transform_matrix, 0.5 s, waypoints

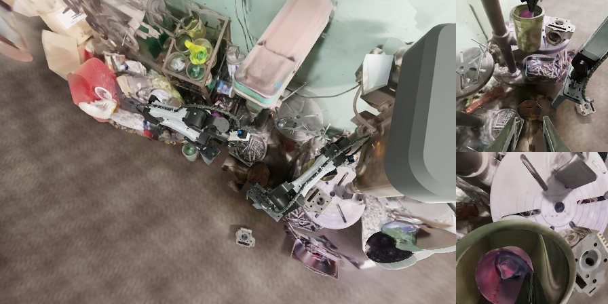R 259 -328 657, 9 -32 -94, -62 -76 20, 4. L 92 29 713, 37 -77 -52, -90 -43 0, 30. Camera -171 -114 1680, 19 17 -97, 67 -74 0
right matrix: 0.783 -0.616 0.092 0.259 -0.561 -0.762 -0.324 -0.328 0.270 0.202 -0.941 0.657; gripper: 0.004
left matrix: 0.227 -0.903 0.366 0.092 -0.473 -0.431 -0.768 0.029 0.851 0.001 -0.525 0.713; gripper: 0.030

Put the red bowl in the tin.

right matrix: 0.675 -0.738 0.023 0.257 -0.727 -0.669 -0.154 -0.324 0.129 0.087 -0.988 0.602; gripper: 0.000
left matrix: 0.242 -0.895 0.374 0.093 -0.481 -0.445 -0.755 0.034 0.843 0.003 -0.538 0.708
